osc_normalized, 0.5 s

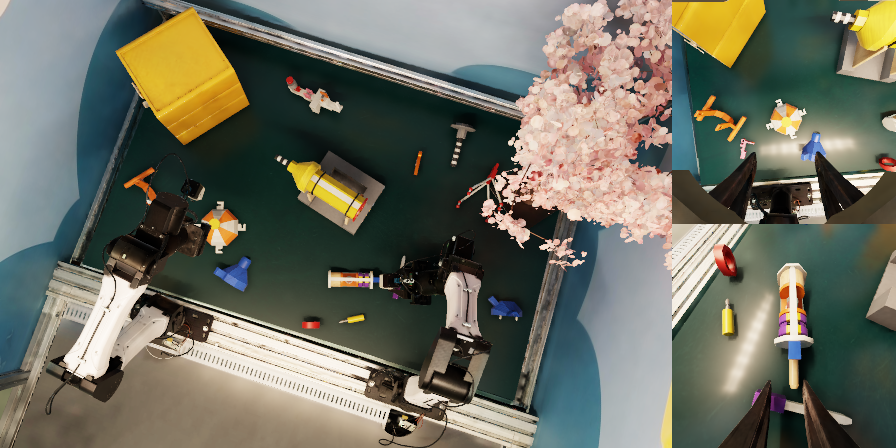R 248 -194 38, -22 67 -72, 96 29 -2, 32. L 230 275 216, 41 -4 -91, -9 -100 0, 64. Camera 173 -67 1404, 12 4 -99, 30 -95 0

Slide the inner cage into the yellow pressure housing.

[-0.015, 0.046, -0.047, 0.000, 0.000, 0.000, 0.28, 0.000, 0.000, 0.000, 0.000, 0.000, 0.000, -0.44]
